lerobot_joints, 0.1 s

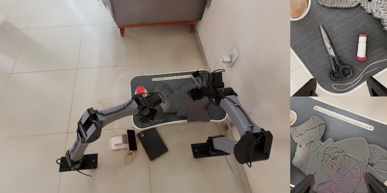R joints 3 68 53 -37 -13 -17, 317 -318 166, 57 27 -78, 42 -91 0, 81. L joints -63 126 107 -60 -10 -33, 241 -27 71, 24 -8 -97, -49 -87 -5, 80. Camera -135 -4 995, 46 -3 -88, -9 -100 -2
{"right_j1.pos": 3.4, "right_j2.pos": 68.4, "right_j3.pos": 52.9, "right_j4.pos": -37.2, "right_j5.pos": -12.9, "right_j6.pos": -17.4, "right_grip.pos": 88, "left_j1.pos": -63.3, "left_j2.pos": 125.9, "left_j3.pos": 106.7, "left_j4.pos": -59.5, "left_j5.pos": -9.9, "left_j6.pos": -32.9, "left_grip.pos": 87}

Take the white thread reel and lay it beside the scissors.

{"right_j1.pos": 3.4, "right_j2.pos": 68.4, "right_j3.pos": 52.9, "right_j4.pos": -37.2, "right_j5.pos": -12.9, "right_j6.pos": -17.4, "right_grip.pos": 89, "left_j1.pos": -64.5, "left_j2.pos": 119.5, "left_j3.pos": 103.7, "left_j4.pos": -57.0, "left_j5.pos": -11.2, "left_j6.pos": -33.0, "left_grip.pos": 87}
